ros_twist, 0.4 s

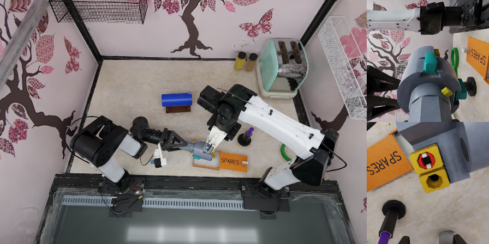R 170 -100 203, 5 -1 -100, 57 82 2, 35. L 141 39 148, -26 -97 -2, 2 2 -100, 34. Camera -130 20 875, 46 3 -89, 3 -100 -2

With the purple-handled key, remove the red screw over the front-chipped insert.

right_twist: {linear: {x: 0.041, y: -0.058, z: -0.018}, angular: {x: 0.02, y: 0.03, z: -0.71}}
right_gripper: {position: 0.036}
left_twist: {linear: {x: 0.000, y: 0.000, z: 0.000}, angular: {x: 0.00, y: 0.00, z: 0.00}}
left_gripper: {position: 0.000}
